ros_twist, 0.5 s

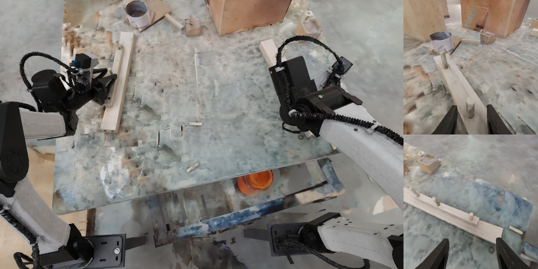R 342 -313 177, 52 -62 -59, -77 -64 0, 56. L 497 251 75, 78 -57 -26, -59 -81 0, 35. Camera 42 14 708, 36 -5 -93, -6 -100 4

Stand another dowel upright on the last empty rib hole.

right_twist: {linear: {x: 0.000, y: 0.000, z: 0.000}, angular: {x: 0.00, y: 0.00, z: 0.00}}
right_gripper: {position: 0.056}
left_twist: {linear: {x: -0.063, y: -0.008, z: 0.034}, angular: {x: 0.19, y: 0.23, z: -0.07}}
left_gripper: {position: 0.038}
